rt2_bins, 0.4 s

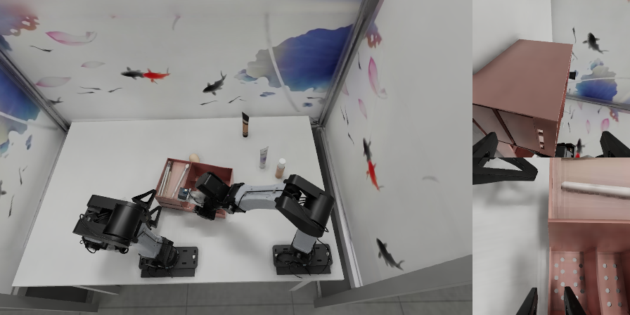R 165 140 63, 13 64 -76, 98 -19 1, 26. L 174 276 109, 86 -46 -22, 23 -4 97, 95. Camera -191 -20 990, 52 1 -85, -2 -100 -2

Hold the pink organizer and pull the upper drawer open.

0 128 128 118 127 128 130 185 129 128 127 128 128 128 0
